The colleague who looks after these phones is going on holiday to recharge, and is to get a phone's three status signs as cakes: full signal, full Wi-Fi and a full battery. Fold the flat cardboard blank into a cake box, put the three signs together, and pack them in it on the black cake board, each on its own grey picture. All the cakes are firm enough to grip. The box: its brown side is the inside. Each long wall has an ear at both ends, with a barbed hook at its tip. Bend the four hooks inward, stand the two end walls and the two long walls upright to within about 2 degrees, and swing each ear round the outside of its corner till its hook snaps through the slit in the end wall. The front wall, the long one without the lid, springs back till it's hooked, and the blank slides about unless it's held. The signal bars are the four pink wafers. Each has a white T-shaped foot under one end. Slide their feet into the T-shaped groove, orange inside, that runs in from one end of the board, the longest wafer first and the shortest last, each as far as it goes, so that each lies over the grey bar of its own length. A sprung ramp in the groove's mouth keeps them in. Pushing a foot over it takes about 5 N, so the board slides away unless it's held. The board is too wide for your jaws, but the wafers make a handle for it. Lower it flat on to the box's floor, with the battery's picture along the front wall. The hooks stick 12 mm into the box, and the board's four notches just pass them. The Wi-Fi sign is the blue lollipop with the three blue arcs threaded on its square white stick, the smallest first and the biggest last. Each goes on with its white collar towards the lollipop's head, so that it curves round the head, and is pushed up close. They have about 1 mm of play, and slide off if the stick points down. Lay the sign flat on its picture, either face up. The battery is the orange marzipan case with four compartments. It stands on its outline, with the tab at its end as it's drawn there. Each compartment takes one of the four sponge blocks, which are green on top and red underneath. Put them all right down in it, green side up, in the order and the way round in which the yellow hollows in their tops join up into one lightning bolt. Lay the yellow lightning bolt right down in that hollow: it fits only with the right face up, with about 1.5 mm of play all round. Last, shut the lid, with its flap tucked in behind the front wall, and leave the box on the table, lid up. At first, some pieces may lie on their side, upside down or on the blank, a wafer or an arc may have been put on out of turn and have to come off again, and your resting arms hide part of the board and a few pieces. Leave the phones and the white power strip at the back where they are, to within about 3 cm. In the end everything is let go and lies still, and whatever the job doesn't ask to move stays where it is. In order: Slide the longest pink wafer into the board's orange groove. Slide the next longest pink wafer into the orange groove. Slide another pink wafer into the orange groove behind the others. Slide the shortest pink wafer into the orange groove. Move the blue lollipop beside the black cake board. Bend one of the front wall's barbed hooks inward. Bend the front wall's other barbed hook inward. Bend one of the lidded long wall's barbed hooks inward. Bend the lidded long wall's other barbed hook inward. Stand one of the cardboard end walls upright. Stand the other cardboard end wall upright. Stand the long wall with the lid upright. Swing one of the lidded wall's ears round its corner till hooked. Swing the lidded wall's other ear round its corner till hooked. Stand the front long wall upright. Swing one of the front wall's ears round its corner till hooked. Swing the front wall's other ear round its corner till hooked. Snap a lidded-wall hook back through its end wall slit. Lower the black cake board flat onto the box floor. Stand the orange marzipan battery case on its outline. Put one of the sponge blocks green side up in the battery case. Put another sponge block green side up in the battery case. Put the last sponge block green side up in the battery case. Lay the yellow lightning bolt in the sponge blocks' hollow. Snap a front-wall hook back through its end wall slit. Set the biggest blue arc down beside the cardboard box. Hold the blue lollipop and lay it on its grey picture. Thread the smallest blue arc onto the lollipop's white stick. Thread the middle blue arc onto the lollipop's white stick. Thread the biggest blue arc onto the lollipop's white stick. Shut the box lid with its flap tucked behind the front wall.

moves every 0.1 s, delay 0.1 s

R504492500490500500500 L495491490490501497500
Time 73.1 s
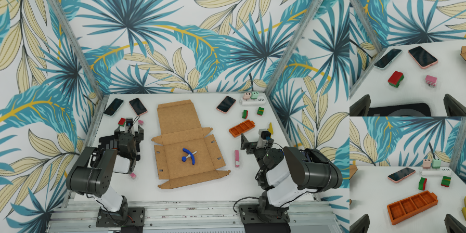C551 R593682369494507600600500506093 L435682382478520596596519518093

R509484499480501499500 L489481480479502494500
R512477499472501499500 L485469472471502491500
R513498497458501500500 L485473468465503489500
R513522494444501502500 L489500460454505488500
R513521487441501502500 L490518451446506488500
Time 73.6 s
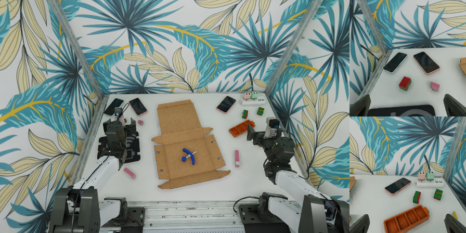C551 R596664371496508600600498504093 L430664379479528594597515517093

R513506482444500502500 L491513444445506486500
R512495478448500501500 L493500441449507485500
R510500475448500501500 L496496440451507485500
R508508471449500502500 L499501438450508485500
R508508469451500502500 L505509447461507488500
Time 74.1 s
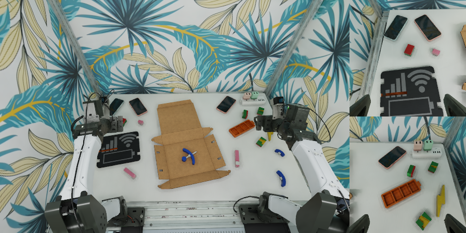C551 R603658375498563578600500503093 L421656367489575565599507509093

R510500469454501501500 L510512458474506491500
R506500472467500500500 L513513467484506493500
R502505472478500500500 L510507479491504495500
R499509473486500500500 L506502487495503497500
R500504483492500500500 L504500491497502498500
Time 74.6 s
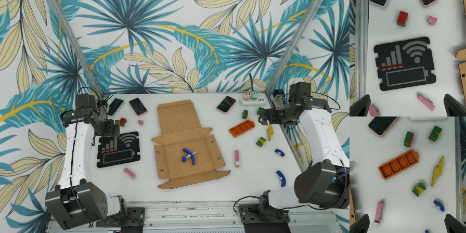C551 R606657370498588547600502502093 L422658357498590543600501503093

R501500491496500499500 L503499494
R502498495 L501497497
R502497497 L500496499
R502496500 L500496501
R501497501 L500496501
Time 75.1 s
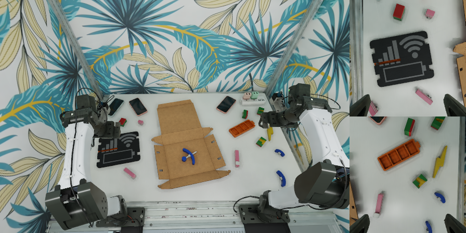C551 R605658367498591541600502502093 L423659355500591540600499502093

R500498501 L500497501
L500498501
L500498501
hold
hold
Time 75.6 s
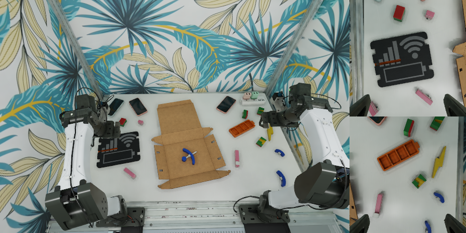C551 R606658367498591542600501502093 L423658355500591541600499502093

hold
hold
R486518492495502501488
R472536484489505502488
R460554476484508502481
R458560472481510502487
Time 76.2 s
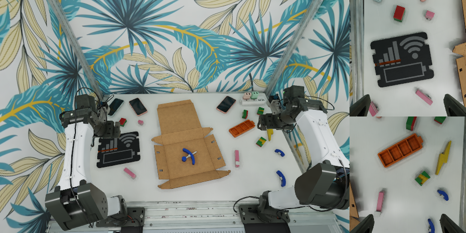C551 R601664364498593536600502502079 L423658355500591541600499502093

R462559472482513501481
R465557473483515501487
R464559474482516501482
R464560474481516501488
R474557480485514500491
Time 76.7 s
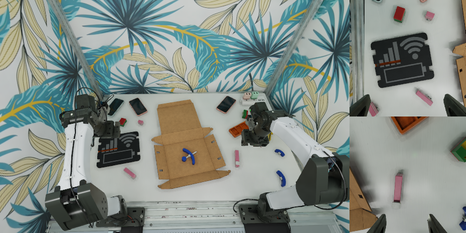C551 R584683354498599515600503494051 L423658355500591542600499502093

R484552485490511500500
R494535491495509500500
R497520495498506500500
R497510497499504500500
R498508495498502500500
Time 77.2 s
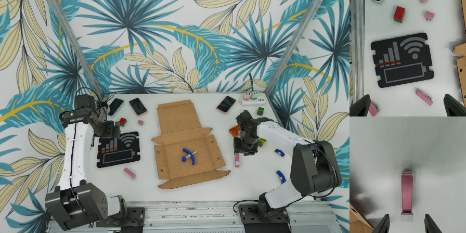C551 R578699350498600504599502483042 L423658355500591542600499502093

R499508491496501500500
R500508490496501499500
R500508490496501499500
R500506493496501500500
R500503496
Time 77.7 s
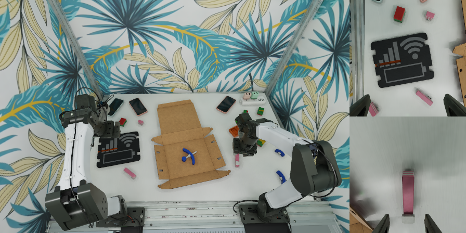C551 R577700349499600503598502482042 L423658355500591542600499502093

R500501498
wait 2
R500509500
R501518499
R501523499
R500523501
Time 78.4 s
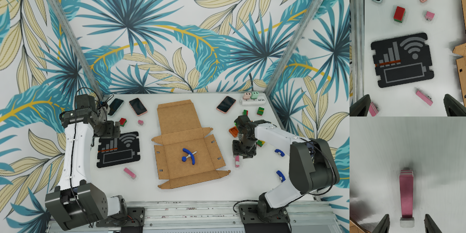C551 R578704347499600500598501482042 L423658355500591542600499502093

R499518506
R499515507503499500500
R499509506503499500500
R500505505
R500502504
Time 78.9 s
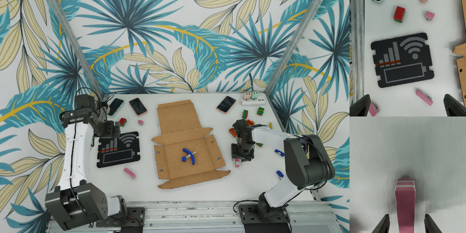C551 R577710347499600499598501482042 L423658355500591542600499502093

R500501503
R501501502
hold
hold
hold
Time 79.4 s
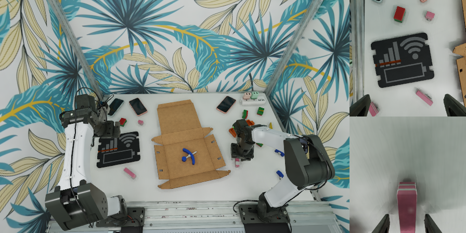C551 R577711348499600501598501482042 L423658355500591542600499502093

hold
R500501500500499500483
R500501500500499500483
R500500499500500500475
R500500500500500500483
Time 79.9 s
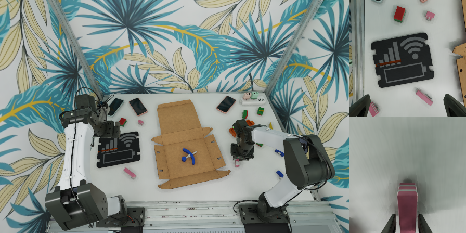C551 R577711348499600501598502482021 L423658355500591542600499502093

R500500500500500500492
R500500500500500500494
R500500500500500500494
R500500500500500500493
hold
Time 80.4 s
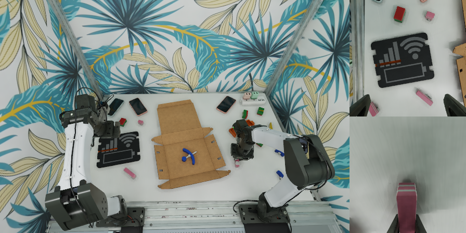C551 R577711348499600501598502482016 L423658355500591542600499502093

hold
R499484500
R498468499
R490461500506495504490 L517503507508506494493
R481457502513490509490 L534506514517512489493
R467458499520481516490 L550509517523517483489
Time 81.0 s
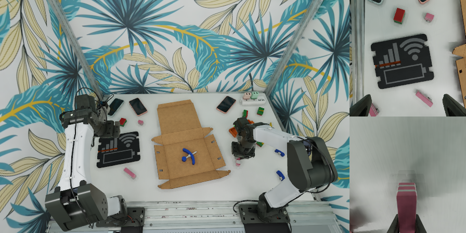C551 R577705348498600503599503484016 L424659356502590544600498500089

R456462496524475521490 L560506520527521480493
R445461494529468526490 L564500522529524478489
R437456499534464530490 L566496520530527477492
R430450503539461533490 L569493514531530476488
R427445504542460535490 L572490509532533475491
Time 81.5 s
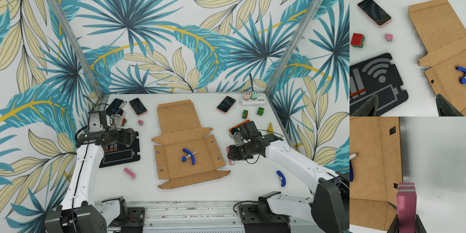C551 R561692343467590527594528521016 L445665359533570563594480472072

R425441503543459536490 L577487499532537475486
R424436503544458537490 L580484491533541474490
R423431502546458538490 L582481478534545474485
R424427499548457539490 L581480468535549475490
R428426497547459538490 L573481460534549477486
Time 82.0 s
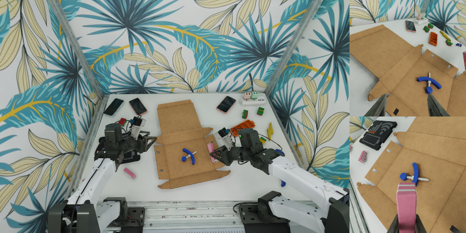C551 R536679341422554531556539573016 L474668357577534554563472428049

R434424495547461538490 L564481455533548479491
R443425493545465536490 L550480454531543483493
R452428489542468534490 L539481454529538486500
R469437490533478526490 L522483465523526490500
R483444493526486520490 L509489475515516494500
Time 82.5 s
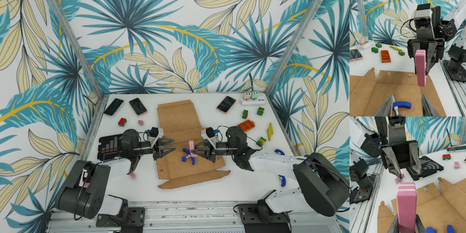C551 R514667340401514505508519598016 L498666344599504512512490401036

R494454495519493514490 L501495484508508497500
R497466496513495510490 L500500489503505498500
R497473497509497507490 L500504491500504499500
R497477498507497506490 L499506493499503500500
R498481499505498505490 L499507495
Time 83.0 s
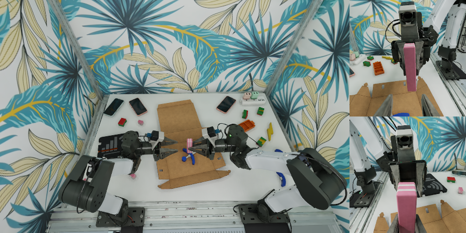C551 R511659339400502498499504600016 L500662340600499503503501400036

R499486499504499503490 L500505497
R500493499 L500503499
R500497499 L500502500
hold
hold
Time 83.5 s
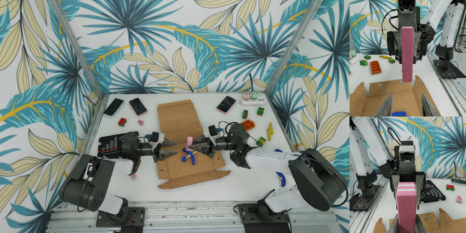C551 R511655339400499497497499600016 L500663339600499501501500400036

hold
hold
hold
hold
hold
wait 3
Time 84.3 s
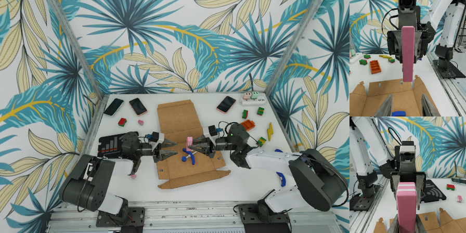C551 R511655338400499497497500600016 L500663339600499501501499400036

hold
hold
L511497501
L521495500502499501500
L527494501
L526492506503497500500
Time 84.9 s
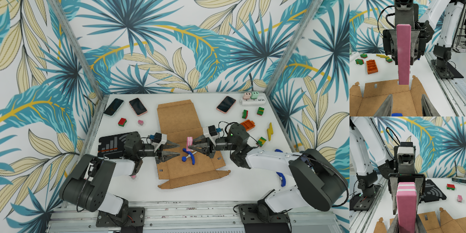C551 R511655338400499497497500600016 L503664337600500499499497400036

L521490510504496499500
L519492510503496499500
L513494510503496499500
L508494509503497499500
L503494508503497499500
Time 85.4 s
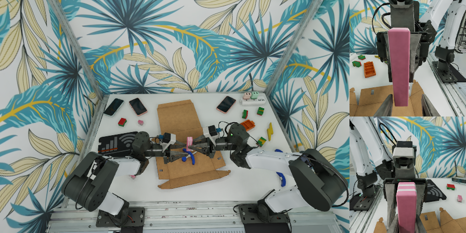C551 R511655338400499497497500600016 L510664337600501500500498400036

L503493507503498499500
L503493506503499499500
L503493505503499499500
L502494504
L501497502
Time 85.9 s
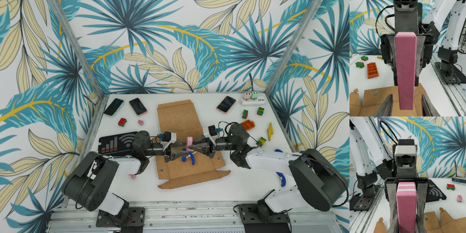C551 R511655338400499497497500600016 L511663339600501502502500400036

L501499501501500500473
L500499500500500500473
L500500500500500500487
L500500500500500500493
L500500500500500500493
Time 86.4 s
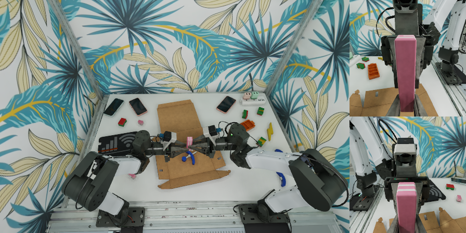C551 R511655339400499497497500600016 L511662339600500502502500400016

L500500500500500500493
hold
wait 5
R500500500499500500514
R500500500499500500514
R500500500500500500511
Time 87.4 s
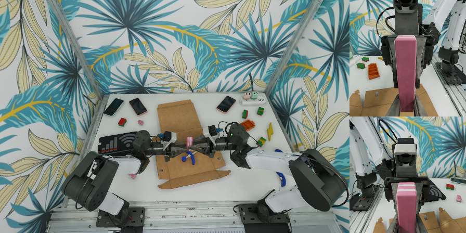C551 R511655339400499497497500600023 L511662339600500502502500400016

hold
R514500501
R527501501
R537502500
R540509497497499498500
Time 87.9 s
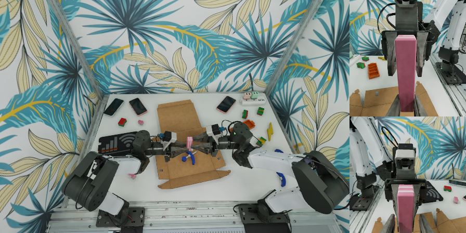C551 R515652340400498498498497600029 L511662339600501502502500400016

R525513493495497498500
R512514492495497498500
R504515493494497498500 L487499503497496503490
R502514495495498498500 L473498506493491506490
R502513496495499498500 L460496507489487509490
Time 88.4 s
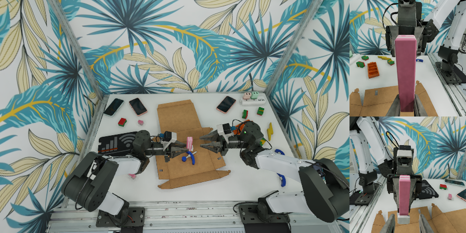C551 R523652340400497498498496600029 L510662340600502503503499400016

R502512497495499498500 L452498507487484511490
R479522507498502492500 L443508507479481515490
R454531518501505486500 L436514508473479518490
R435538528505508481494 L430514508470477519490
R431541537509512479494 L430516502468478519490
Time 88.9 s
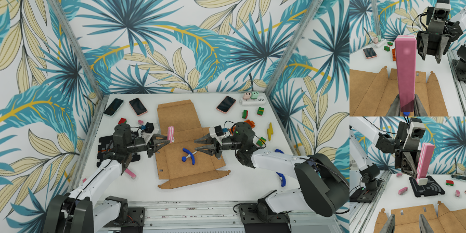C551 R514658339400504495495499600028 L488656347594516530532491406016

R435543541510515478493 L429520497466478518490
R437544541511516477500 L430520492466478518490
R442540539511515478500 L431519490467478517490
R445537537511514479500 L433517488467479516490
R451535535510513480495 L432514489468478515490
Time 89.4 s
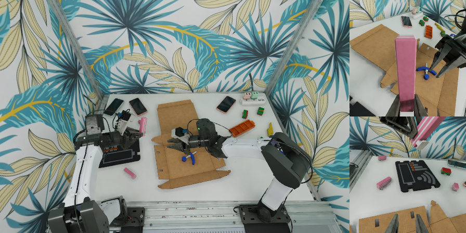C551 R486672350404529507504490599020 L457656354571548550566476429016

R454534532510512481495 L431510491469477515490
R458532529509511482495 L432508491470477515490
R460531527508509483500 L432506492471476515490
R463529524507508484500 L433506492472476515490
R465528522507508484500 L434506493473475514490
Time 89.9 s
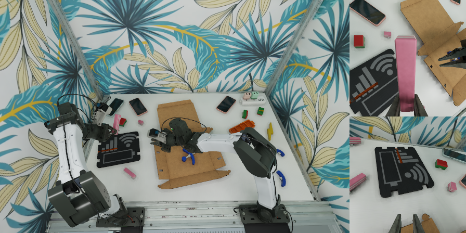C551 R465683359413545520511479597013 L427656357541577549590477462017

R469527519506507485500 L436505493474474513490
R470526517506507485500 L438504492475473513490
R474525516505506486500 L442503491476474512490
R476524515505505487500 L445503491477475511490
R479524513504505487500 L449503490479476510490
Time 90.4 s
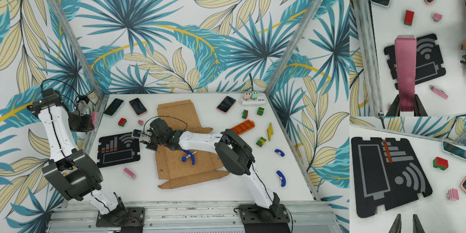C551 R451690366422555529514471595013 L401655360510593536599492493017

R480523512504504488500 L452503489480477509490
R481523510503504488495 L462511486482480506490
R483523508503503489495 L471518485484483504490
R488530506503503490500 L486533484487488500490
R494537504502502492500 L494542486490492498490
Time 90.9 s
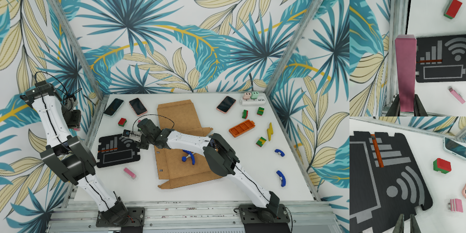C551 R441695370428561534515466593007 L384657361493598520599505514017

R499532501502501493500 L498550488492494496490
R500522501502501495500 L498548492495495497490
R498508502502500497500 L496544496497496499490
R497502502 L496544497498496499490
R496502501 L497545498498496499490
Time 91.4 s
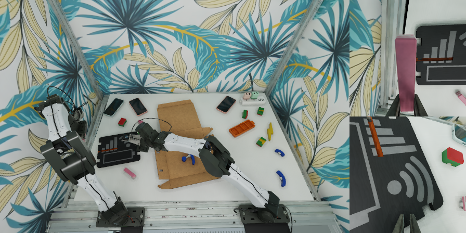C551 R441703371433565535515465593007 L384676359496599509599502516017

R497505500 L498547498497496498490
R498506500 L498550498496496498490
R499505499 L499553497495496497490
R499502500 L500553496495497497490
L500552496496497497490
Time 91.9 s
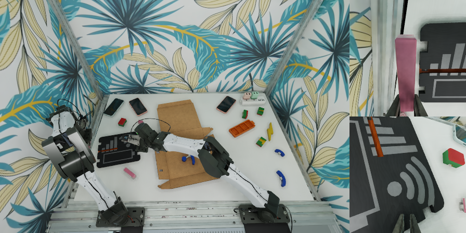C551 R440705371433566536513464592007 L383694359498600506598501517017

R499497501 L501536496497497498490
L501521495498497498490
L502508495498497499490
L503505493498497498490
L505506491497497497490
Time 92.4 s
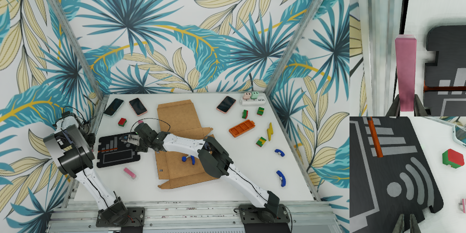C551 R440704371433565536513463592007 L382704360498600506598501517017

L505506490496497497490
L506505491496497497490
L505504492497498498490
L504504493497499498490
L503503494
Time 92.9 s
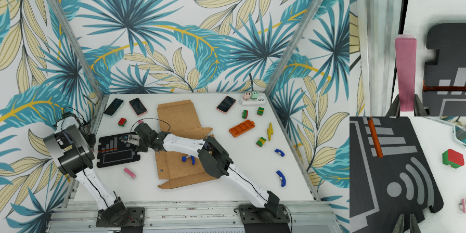C551 R440704371433565536513463592007 L383704359498600505598501519017

L501500498
hold
hold
hold
hold
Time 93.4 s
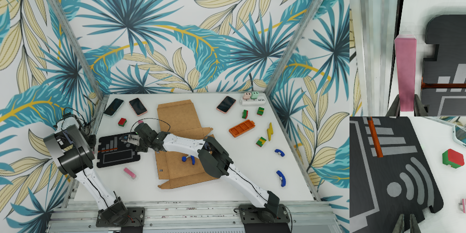C551 R440704371433565536513463592007 L384705358500600503598499520017

hold
L498499501
L498499501
L498499501
L499499501
R500507500 L500500502500500499490
R501514500 L501501502499500497490
R502517499 L502502502499500497490
R504521498499500498500 L504502502499500497490
R505521498498500497500 L507501501
R505518498498500497500 L508500502
R504516498498500497500 L507499503
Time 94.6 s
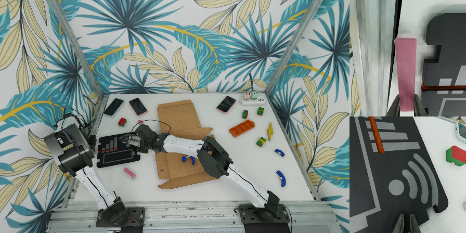C551 R440707370433566536513463592007 L384707358502600500598498520017

R504515498499501497500 L506499503
R504515499499501497500 L505499502
R504514499 L505499502
R504513498 L505499502
R504513498 L505499502
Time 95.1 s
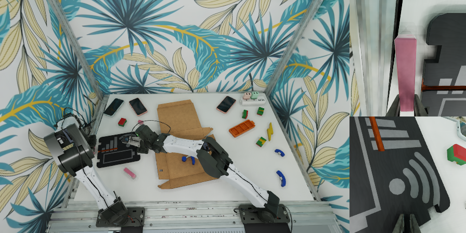C551 R441708370434566536513463592007 L384707358502600500598498520017

R503512498 L505499502
R503512498 L503499501
R504511498
R504511498
R504511498
